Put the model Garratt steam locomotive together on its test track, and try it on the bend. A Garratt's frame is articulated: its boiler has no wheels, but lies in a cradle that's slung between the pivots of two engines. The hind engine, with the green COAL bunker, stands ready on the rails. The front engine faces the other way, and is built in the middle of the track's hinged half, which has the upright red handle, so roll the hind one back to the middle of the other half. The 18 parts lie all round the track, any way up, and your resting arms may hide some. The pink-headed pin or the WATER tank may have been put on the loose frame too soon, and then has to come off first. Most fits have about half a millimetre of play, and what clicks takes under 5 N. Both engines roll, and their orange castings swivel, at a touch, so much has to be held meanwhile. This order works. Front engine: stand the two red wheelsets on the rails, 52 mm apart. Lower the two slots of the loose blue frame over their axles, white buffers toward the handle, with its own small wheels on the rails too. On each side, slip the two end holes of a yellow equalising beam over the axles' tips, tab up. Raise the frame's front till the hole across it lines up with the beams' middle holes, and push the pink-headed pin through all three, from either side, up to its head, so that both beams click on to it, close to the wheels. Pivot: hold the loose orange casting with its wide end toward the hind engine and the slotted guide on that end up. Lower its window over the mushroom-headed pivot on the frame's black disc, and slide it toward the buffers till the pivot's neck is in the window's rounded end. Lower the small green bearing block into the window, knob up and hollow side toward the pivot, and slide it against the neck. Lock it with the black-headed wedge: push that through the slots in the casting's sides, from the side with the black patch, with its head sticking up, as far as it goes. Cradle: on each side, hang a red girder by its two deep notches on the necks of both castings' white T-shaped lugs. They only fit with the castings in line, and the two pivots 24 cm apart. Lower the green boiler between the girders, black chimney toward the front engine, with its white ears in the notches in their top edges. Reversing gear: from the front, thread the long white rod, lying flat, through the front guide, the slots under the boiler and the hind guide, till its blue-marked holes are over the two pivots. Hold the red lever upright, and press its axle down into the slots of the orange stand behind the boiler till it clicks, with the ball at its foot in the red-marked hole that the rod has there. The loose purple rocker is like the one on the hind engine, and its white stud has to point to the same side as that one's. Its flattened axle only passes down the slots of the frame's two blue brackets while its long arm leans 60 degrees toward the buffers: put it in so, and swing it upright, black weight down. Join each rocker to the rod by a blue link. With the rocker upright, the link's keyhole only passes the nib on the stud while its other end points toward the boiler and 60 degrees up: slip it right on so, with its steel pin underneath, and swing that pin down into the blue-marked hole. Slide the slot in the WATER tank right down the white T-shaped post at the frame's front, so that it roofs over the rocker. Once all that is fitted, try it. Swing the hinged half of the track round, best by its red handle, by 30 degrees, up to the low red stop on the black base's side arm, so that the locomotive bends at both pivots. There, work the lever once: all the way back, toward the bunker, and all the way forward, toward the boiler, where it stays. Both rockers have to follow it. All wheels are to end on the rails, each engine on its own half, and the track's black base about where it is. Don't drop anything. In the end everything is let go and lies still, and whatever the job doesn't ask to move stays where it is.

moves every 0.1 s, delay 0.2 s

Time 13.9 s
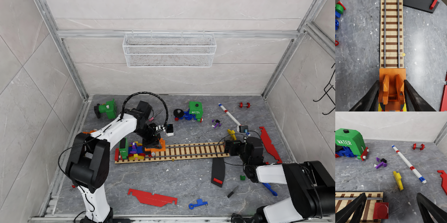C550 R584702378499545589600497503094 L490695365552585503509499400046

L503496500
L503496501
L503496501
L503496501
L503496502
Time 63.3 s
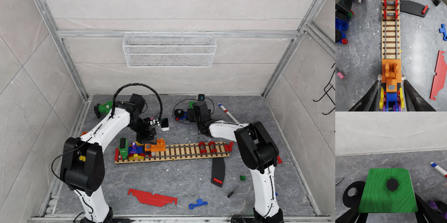C550 R542702422502553585600504494076 L485684365553585503508499400046

R495485503505499502490
R496486504505500502490
R497487504505500502490
R497488504504500502490
R497489504504500502490
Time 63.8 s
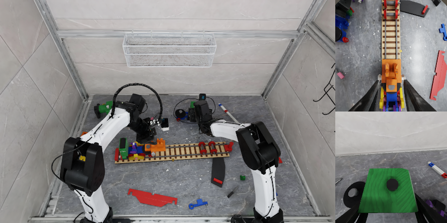C550 R543701421503553584600504494076 L485684365553585503508499400046

R497491504504500501490
R497493503504500501490
R497493503503500501490
R498493503503500502490
R498493503503500502490
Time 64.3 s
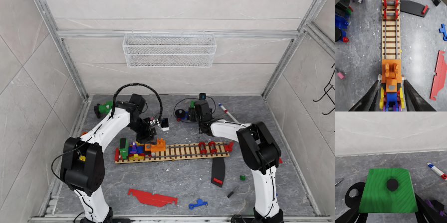C550 R543700421502553585600504495076 L485684365553585503508499400046

R498493503503500502490
R498494503503500502490
R499494503503501502490
R499494503503501502490
R500495503502501502490
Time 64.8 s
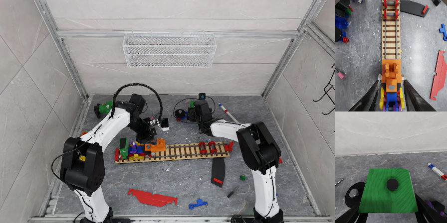C550 R542700422502552585600504495076 L485684365553585503508499400046

R500496502
R501498501
R501498501
R500499501501501499490
R500500500501501497490
R500501500500501495490
R500502500500501494490
R501503501500501493490
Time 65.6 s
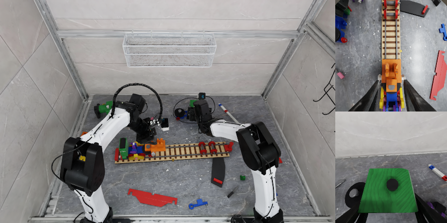C550 R541699422502551586600504495076 L485684365553585503508499400046

R501504501500501493490
R502503502499501494490
R502503502499501495490
R502501502499501495490
R502498502499501495490
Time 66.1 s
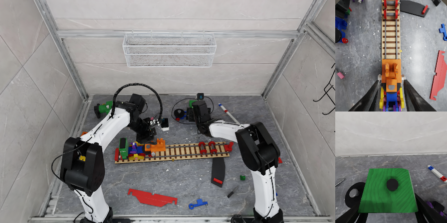C550 R541699421503551586600501496076 L485684365553585503508499400046

R502495502499501496490
R503492503499501496490
R503489503499501497490
R502486504500501497490
R503487503500501497490
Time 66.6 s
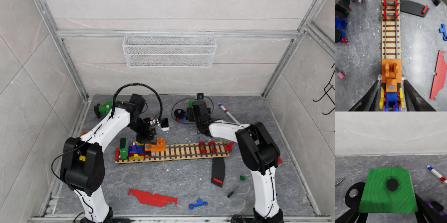C550 R541699421504551586600500496076 L485684365553585503508499400046

R503488503500501497490
R503490502500501497490
R503489502500501497490
R503489502500501497490
R503489502500501497490
R503490502
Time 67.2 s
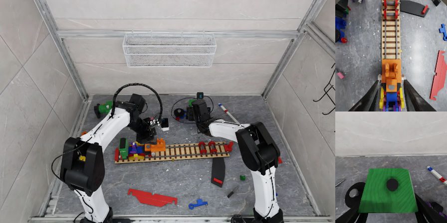C550 R541698422504551586600500496076 L485684365553585503508499400046

R503492501
R502495500
R502498500
hold
hold
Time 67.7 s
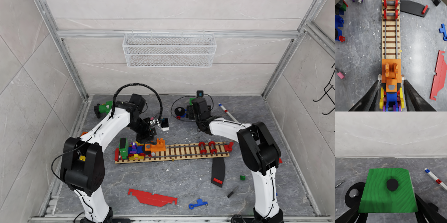C550 R541695422506550586600498495076 L485684365553585503508499400046

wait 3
R499503500
R500506501
R500509501
R500511501
R499513500
R499515500
R499517500
R499519501
R500522500
R500524500
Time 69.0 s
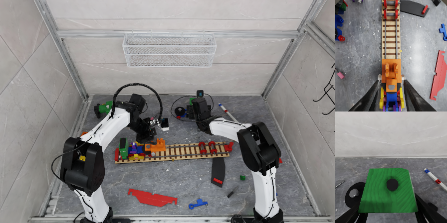C550 R541695422505550587600498495076 L485684365553585503508499400046

R500525499
R500526498
R500527498
R501528498
R501528498
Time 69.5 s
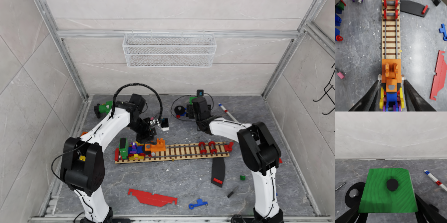C550 R541694423505548587600499495076 L485684365553585503508499400046

R501528497497500499490
R501527496496500499490
R502521496496500499490
R501510498
R500506498
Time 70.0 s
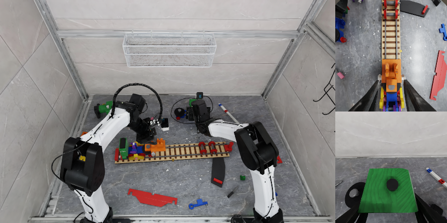C550 R541699423505548587600499494076 L485684365553585503508499400046

R501510495496500497490
R501511495495500497490
R502511495495500497490
R503510496495500497490
R503510496496500497490
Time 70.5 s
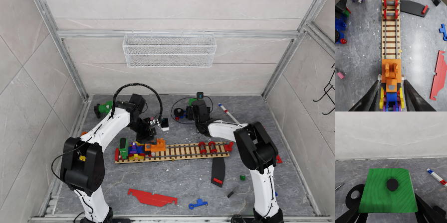C550 R541698423505547588600501494076 L485684365553585503508499400046

R502509496496500498490
R501509496496500498490
R502508497496500498490
R502507497497500498490
R501507497497500498490
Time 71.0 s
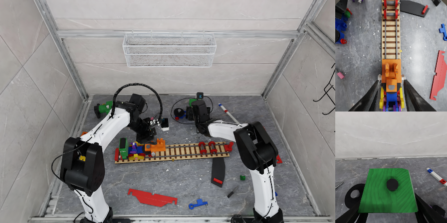C550 R541699423505548588600500494076 L485684365553585503508499400046

R500504498
R501504499
R501504499
R501503499
R501503499
R501502498498500498490
R501502497498500496490
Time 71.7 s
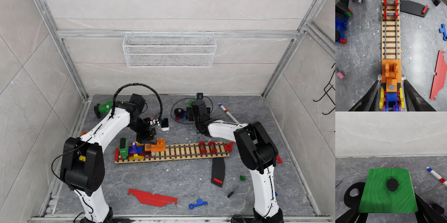C550 R541699423506549587600499494076 L485684365553585503508499400046

R501499497498500496490
R500497497498499496490
R501493498499499497490
R501489499
R500485499
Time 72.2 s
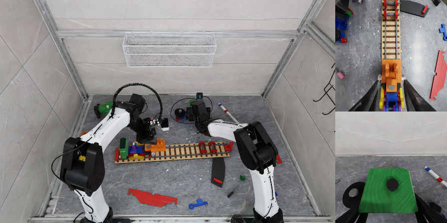C550 R542700422508550586600496494076 L485684365553585503508499400046

R499481500
R499481500
R499481500
R499482501503499501490
R498481501504499501490
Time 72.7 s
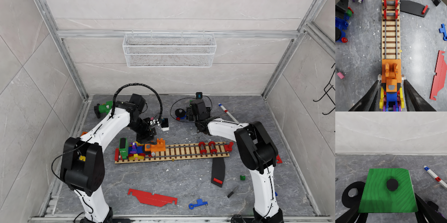C550 R542700422509552585600494494076 L485684365553585503508499400046

R498482501504499501490
R498481501504499501490
R498482501504499501490
R498482501504499501490
R498484501504499501490
R498486502504499502490
R498489502504500502490
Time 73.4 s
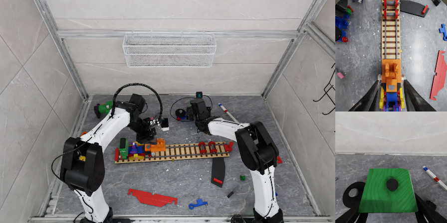C550 R542698422509552585600493494076 L485684365553585503508499400046

R498494502503500503490
R498501502
R498506501
R499508500
R499508500
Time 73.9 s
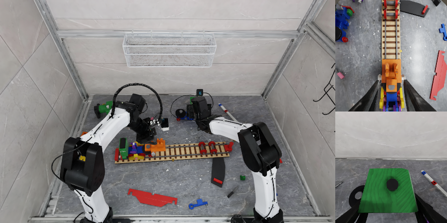C550 R542693423508549587600494494076 L485684365553585503508499400046

R499509499
R500509499
R500509499
R499508499
R499507500
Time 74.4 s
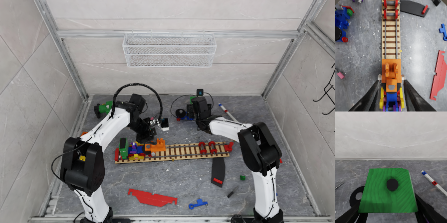C550 R542693422508549587600495494076 L485684365553585503508499400046

R499507500
R499506500
R500506500
R500506500
R500504500
hold
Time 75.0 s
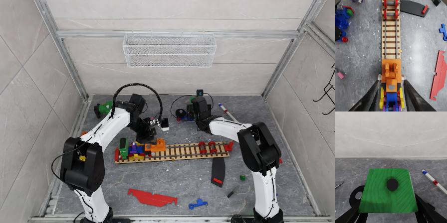C550 R542694422507549587600495494076 L485684365553585503508499400046

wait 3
R501496500
R502493501
R504483499499500499490
R506473498498499498490
R511459491495496495490
R515443487494492492490
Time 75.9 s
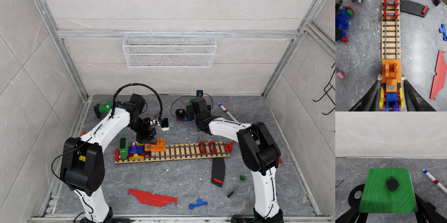C550 R542696422508552585600494495076 L485684365553585503508499400046

R522433481492489490490
R527433478490487488490
R530446474488485486490
R529462469484483484490
R528476465482482483490
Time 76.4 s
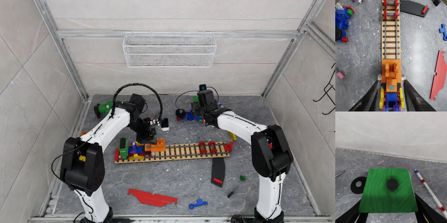C550 R548681417504560580598484507076 L485684365553585503508499400046

R527480463481482482490
R527480462482481483490
R528477462483481483490
R529477462483481484490
R530479461483482484490
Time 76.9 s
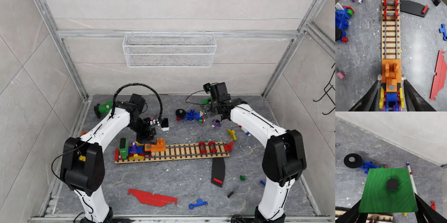C550 R558680406504576565590469531076 L485684365553585503508499400046

R530483460483482484490
R530487458482482484490
R530489457482481484490
R530490457482481484490
R530491457482481484490
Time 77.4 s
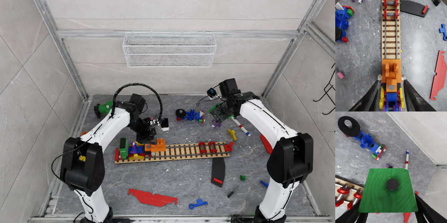C550 R568680396508587549575462554076 L485684365553585503508499400046

R530492457482482484490
R531494457482482484490
R533496456482482484490
R535500455481482483490
R537507452479482482490
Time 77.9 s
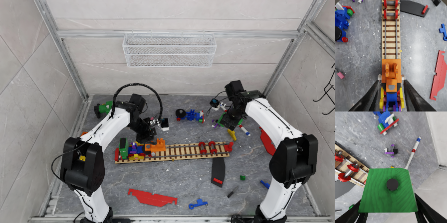C550 R577683386514593535555463575076 L485684365553585503508499400046

R537513450477482481490
R537516449477482480490
R537517450477483480490
R537516451478483481490
R529507462483487485490
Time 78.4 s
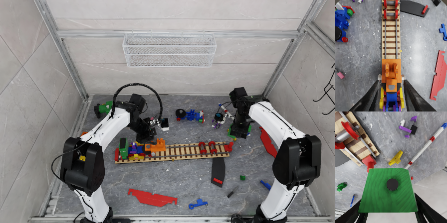C550 R588692375527594520532472591076 L485684365553585503508499400046

R528508465484488486490
R528511467485487486490
R527511467485489487490
R525513468486490488490
R522510474488491489490
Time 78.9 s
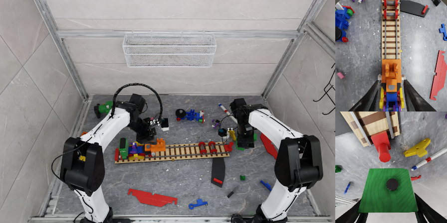C550 R596701365538592510515483597076 L485684365553585503508499400046

R520510475488492490490
R519508476489493490490
R518505477489495491490
R515502478490496492490
R514501479490497493490
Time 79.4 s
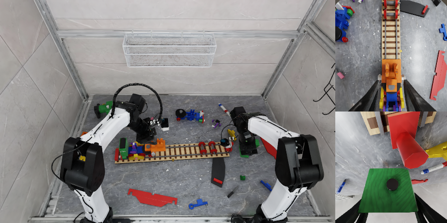C550 R600708362543590509506487599076 L485684365553585503508499400046

R514502478489497493490
R514504476488497493490
R514505475488497493490
R514506475488497493490
R514505476488498494490
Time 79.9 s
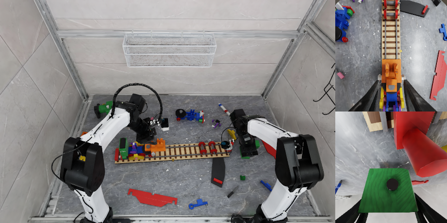C550 R601710362545589510503487599076 L485684365553585503508499400046

R513502478488498494490
R512500479489498494490
R511500478488499494490
R511500477488499495490
R511500476488499495490
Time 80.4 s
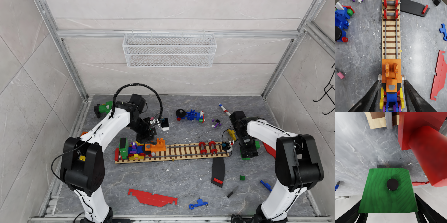C550 R602711362546588511502487599076 L485684365553585503508499400046

R509500477488499495490
R507500479489499496490
R504499484492499498490
R502500488494500499490
R501500492496500500490
